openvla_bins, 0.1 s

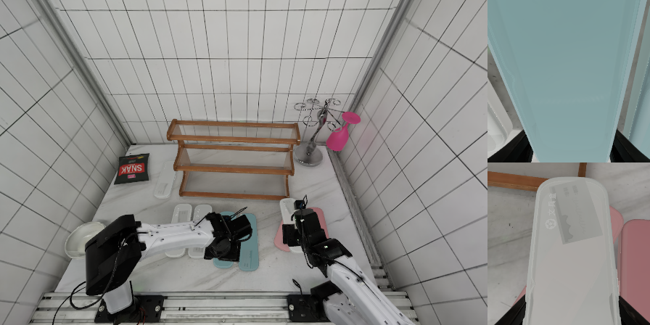R 192 247 740, -4 5 100, 100 -5 5, 72. L -73 342 730, 0 65 76, 100 6 -5, 73. Camera 791, 0 -65 -76

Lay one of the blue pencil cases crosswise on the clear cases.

128 128 128 128 128 128 86 128 124 123 128 128 128 91
